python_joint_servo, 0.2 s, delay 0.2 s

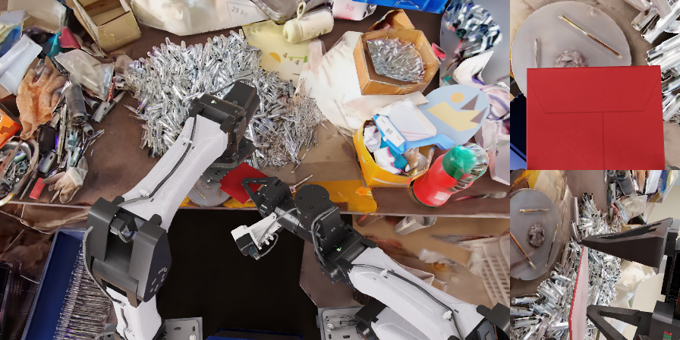R joints 34 67 25 21 -11 -95, 277 3 155, 63 68 -37, 25 27 93, 48. L joints -29 113 99 -73 -5 -74, 345 59 121, 8 7 -99, 70 -71 1, 83. Camera 34 10 841, 39 -2 -92, -7 -100 0
right.servo_j([0.602, 1.177, 0.439, 0.358, -0.198, -1.665])
right.gripper.move(0.048)
left.servo_j([-0.512, 1.972, 1.725, -1.278, -0.081, -1.292])
left.gripper.move(0.083)

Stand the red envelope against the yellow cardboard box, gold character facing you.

left.servo_j([-0.538, 1.922, 1.718, -1.326, -0.094, -1.348])
left.gripper.move(0.080)
